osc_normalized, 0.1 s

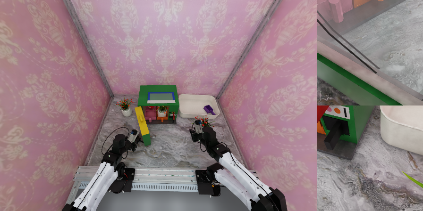R 271 -200 154, 79 28 -55, 34 -94 1, 37. L 215 197 108, 68 -52 -52, -59 -81 3, 19. Camera -100 40 889, 63 2 -78, 2 -100 0

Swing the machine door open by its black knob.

[0.000, 0.000, 0.000, 0.000, 0.000, 0.000, 0.22, 0.008, 0.058, 0.004, -0.004, -0.001, -0.028, 0.68]
